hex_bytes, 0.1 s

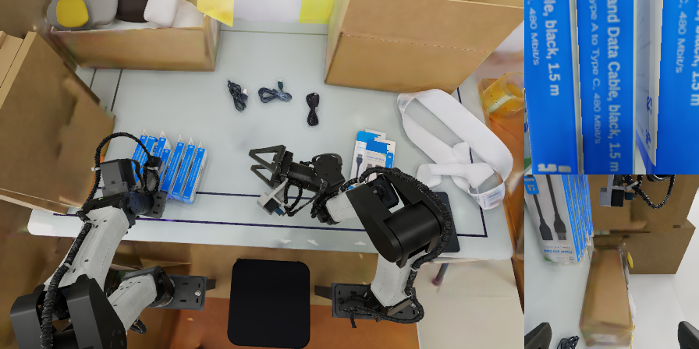R -17 690 273, -95 1 32, -1 -100 2, 93. L -289 785 204, 1 94 34, 97 7 -22, 47. Camera 817, 0 94 33, 100 0 0

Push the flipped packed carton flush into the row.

8008008008008008000007D47FE7DE7FA7AA7FE7E1
